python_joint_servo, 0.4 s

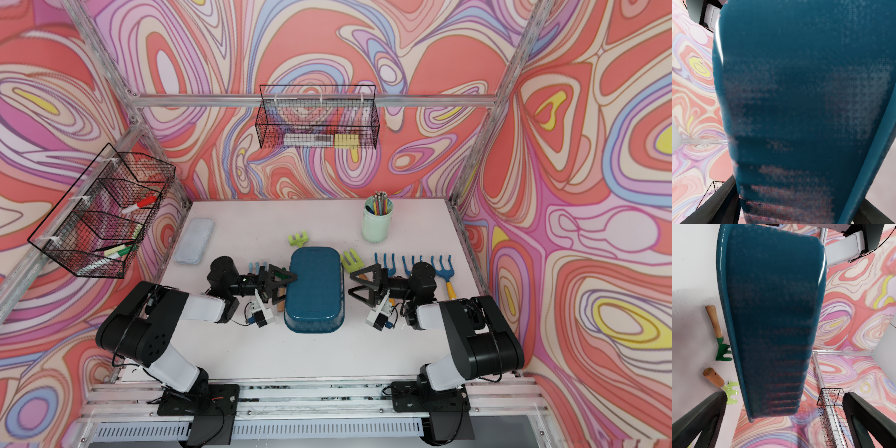R joints 8 87 19 68 -76 -92, 242 -106 189, 11 99 0, -2 0 100, 96. L joints -17 94 26 66 74 92, 248 60 184, 0 -100 -1, -1 1 -100, 67. Camera -126 -54 899, 64 -1 -77, -1 -100 0
right.servo_j([0.148, 1.517, 0.328, 1.178, -1.318, -1.608])
right.gripper.move(0.096)
left.servo_j([-0.292, 1.646, 0.451, 1.155, 1.285, 1.601])
left.gripper.move(0.067)

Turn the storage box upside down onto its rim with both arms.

right.servo_j([0.117, 1.457, 0.279, 1.165, -1.305, -1.596])
left.gripper.move(0.055)
